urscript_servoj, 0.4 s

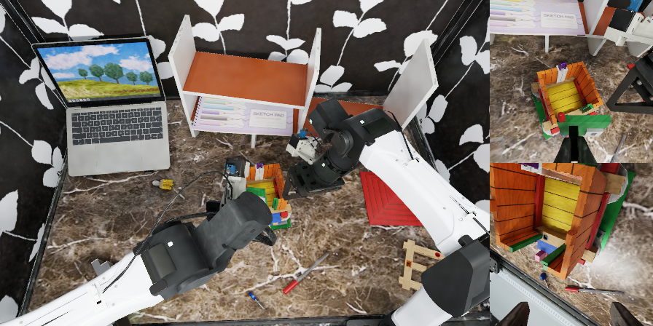R joints 24 103 97 -78 -25 6, 293 -97 187, -9 40 -91, 31 -86 -41, 72. L joints -61 77 71 -40 -26 -40, 249 23 259, 70 -33 -64, -25 -94 21, 8. Camera 22 40 818, 49 -2 -87, -3 -100 1
servoj([0.4182, 1.8016, 1.6882, -1.3688, -0.4281, 0.0971]) # right
rq_move(64) # right
servoj([-1.0593, 1.3505, 1.2388, -0.6903, -0.4611, -0.6903]) # left
rq_move(235) # left

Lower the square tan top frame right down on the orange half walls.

servoj([0.4055, 1.8635, 1.7397, -1.4525, -0.3937, 0.0266]) # right
rq_move(62) # right
servoj([-1.2969, 1.6681, 1.1399, -0.4497, -0.9822, -0.9313]) # left
rq_move(255) # left
